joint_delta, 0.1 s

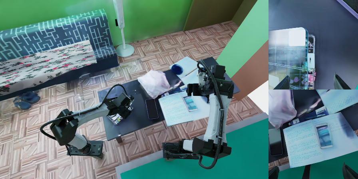R joints -12 78 99 -84 -6 -11, 277 -349 310, 47 1 -88, 2 -100 0, 92. L joints -47 89 55 -33 -1 -6, 243 61 79, 30 -27 -91, -65 -76 1, 63. Camera -142 -20 993, 52 2 -85, 3 -100 -1

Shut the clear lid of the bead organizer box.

L493528465520486477501
